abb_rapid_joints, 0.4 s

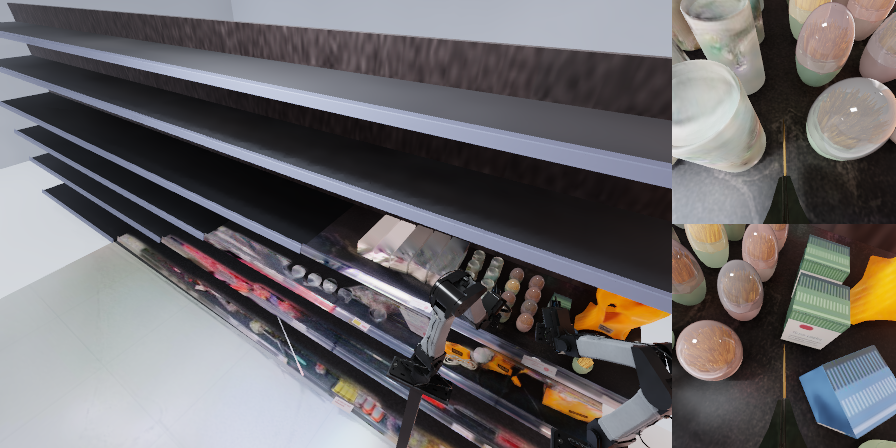R joints 36 85 38 1 29 13, 340 -105 85, 77 -4 -63, 10 -98 19, 0. L joints -29 94 32 22 -15 -14, 357 97 39, 77 -14 -63, -16 -99 3, 0. Camera -677 205 1094, 71 39 -59, 48 -88 0
T_ROB_R: MoveAbsJ [36.0,85.3,38.2,0.6,29.1,12.8], vmax, fine, tool0;
T_ROB_R: g_MoveTo 0.0;
T_ROB_L: MoveAbsJ [-29.3,94.3,31.7,22.2,-14.9,-14.0], vmax, fine, tool0;
T_ROB_L: g_MoveTo 0.1;

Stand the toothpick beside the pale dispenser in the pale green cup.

T_ROB_R: MoveAbsJ [35.9,84.6,38.7,1.1,29.3,12.4], vmax, fine, tool0;
T_ROB_L: MoveAbsJ [-29.3,94.1,32.4,23.3,-15.5,-14.0], vmax, fine, tool0;
T_ROB_L: g_MoveTo 0.0;
